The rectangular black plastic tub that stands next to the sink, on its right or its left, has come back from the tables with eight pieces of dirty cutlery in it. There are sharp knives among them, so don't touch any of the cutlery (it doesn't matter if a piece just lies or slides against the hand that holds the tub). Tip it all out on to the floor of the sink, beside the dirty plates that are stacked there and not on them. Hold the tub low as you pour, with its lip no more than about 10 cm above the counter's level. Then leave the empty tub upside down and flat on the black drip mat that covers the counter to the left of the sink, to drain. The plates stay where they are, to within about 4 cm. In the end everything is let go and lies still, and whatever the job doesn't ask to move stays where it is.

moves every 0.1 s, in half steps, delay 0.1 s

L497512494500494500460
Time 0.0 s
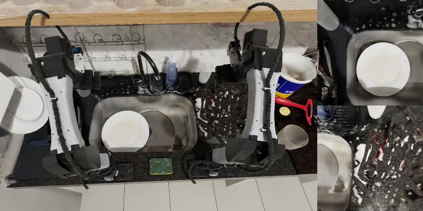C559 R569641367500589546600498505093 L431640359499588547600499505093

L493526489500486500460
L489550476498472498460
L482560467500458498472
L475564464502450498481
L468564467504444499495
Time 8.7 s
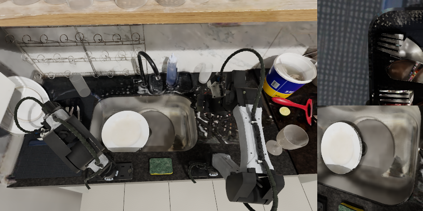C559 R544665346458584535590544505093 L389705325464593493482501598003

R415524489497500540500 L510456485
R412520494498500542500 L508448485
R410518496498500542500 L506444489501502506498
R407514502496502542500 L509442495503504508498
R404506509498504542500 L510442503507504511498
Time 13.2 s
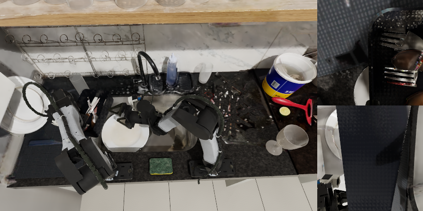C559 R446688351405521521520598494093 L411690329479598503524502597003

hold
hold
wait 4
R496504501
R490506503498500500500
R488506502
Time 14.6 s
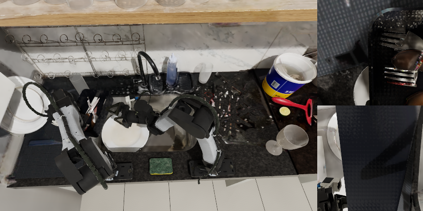C559 R442688352404519521518598494093 L411690329479598503523501597003

R486506502
R486508500
R486510500
R488512500
R488514500
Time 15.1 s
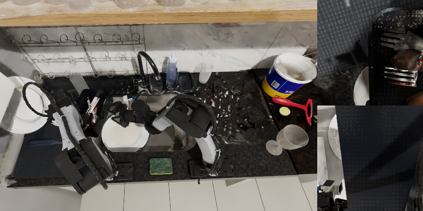C559 R440687353404518521517598494093 L411690329479598503523501597003

R488514502
R488514502
R486514502
R486516500497502496500
R488516500497500496500
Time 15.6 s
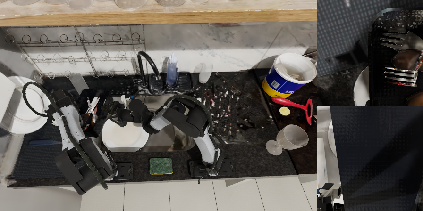C559 R436688354404517522516599494093 L411690329479598503523501597003

R488516500497500496500
R488516502497500496500
R488516502497500496500
R486516500497500494500
R486516500497500494500
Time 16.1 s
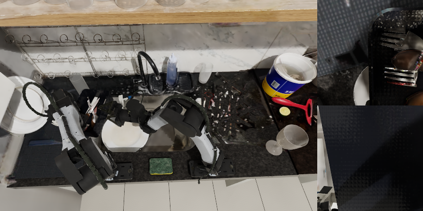C559 R433688354404517522516599494093 L411690329479598503523501597003

R488516500497500494500
R488518500497500494500
R488520502497500494500
R488518500497500494500
R492516499497500494500
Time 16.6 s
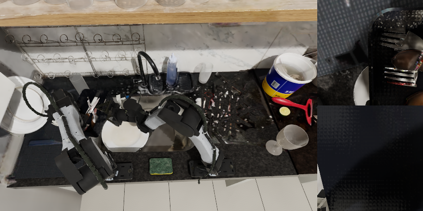C559 R430689355404517522516599494093 L411690329479598503523501597003

R498516498497500494500
R500514498497500496500
R500514498497500496500
R500514498497500496500
R500512498
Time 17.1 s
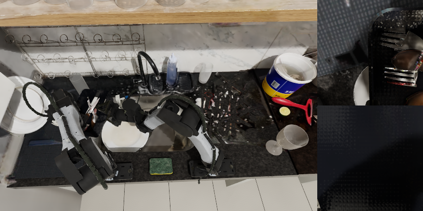C559 R430689355404518521517598494093 L411690329479598503523501597003

R500508498
R500504498
hold
hold
R500498500500500500460
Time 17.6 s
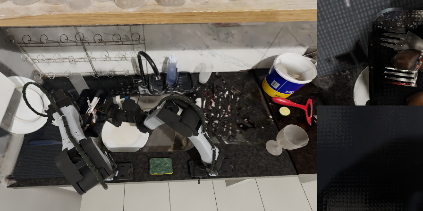C559 R430691355404520521518598493093 L411690329479598503523501597003

R500498500500500500460
R500498500500500500460
R500498500500500500460
R500498500500500500460
R500498500500500500460
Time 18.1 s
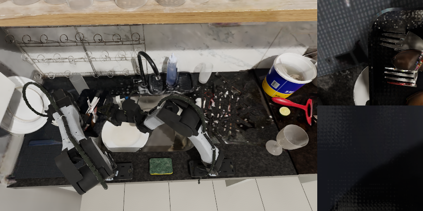C559 R430691355404520521519598493069 L411690329479598503523501597003

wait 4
L500500500500500500528
L500500500500500500528
R498492502 L503502496498500498519
R494464503508500513490 L506510487493500495500
R489444505511500520490 L508514483491500495500
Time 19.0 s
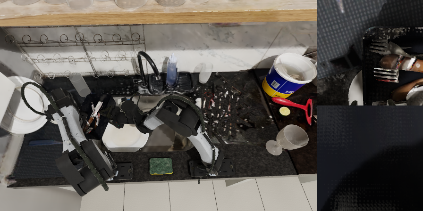C559 R431698354407530521528595487069 L410688331478597508523497597029

R489440505511500522490 L508512483491500495500
R489442505511500520490 L506502487491500495500
R491446505511500520490 L504490488491500495500
R494452503510500515490 L497458494494500497500
R496460503508500513490 L488428500
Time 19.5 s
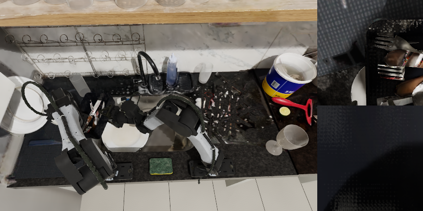C559 R430696354406525521524597489069 L411688330480598505523500597029

R509472495503500504490 L484412498500502502500
R524484489502500498490 L483414490496502501500
R528492488 L490438483492502499500
R545498482498500488490 L487440478493502507500
R559506478498500484490 L481436473494502513500
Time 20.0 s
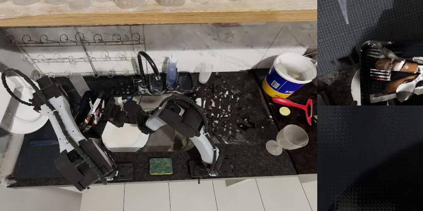C559 R433692353405522522521597491069 L407671332476597509523497597029

R564510476497500479490 L477436475496502518500
R572516475495500475490 L471432474499500526500
R580526474494498471490 L469432472500500532500
R578536476494498471490 L469438472502500533500
R585542483492500469490 L471444476502500531500
